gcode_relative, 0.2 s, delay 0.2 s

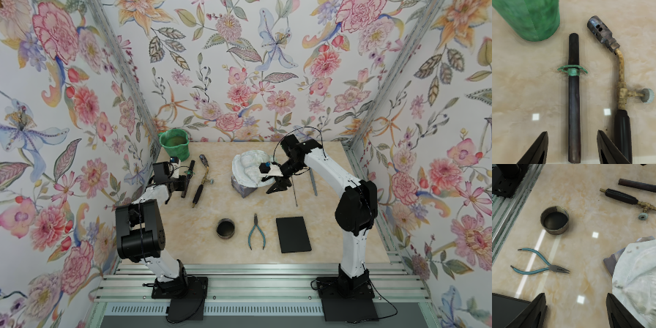R 335 -24 196, -18 68 -71, 97 26 -1, 57. L 429 374 100, 69 -3 -72, -5 -100 0, 44. Camera -133 61 901, 64 0 -77, 0 -100 0

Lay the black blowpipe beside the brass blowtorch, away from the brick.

M2
